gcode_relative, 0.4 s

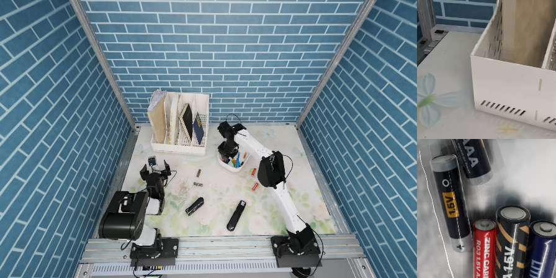R 439 -28 51, 1 15 -99, -62 -78 -13, 11. L 356 341 126, 95 27 -18, 27 -96 -3, 91. Camera -111 85 895, 64 -2 -77, -2 -100 1

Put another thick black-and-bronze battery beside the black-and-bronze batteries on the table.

T1 G91 G1 X2.4 Y5.8 Z-4.2 A2.3 B-1.5 C-2.5 S10.1
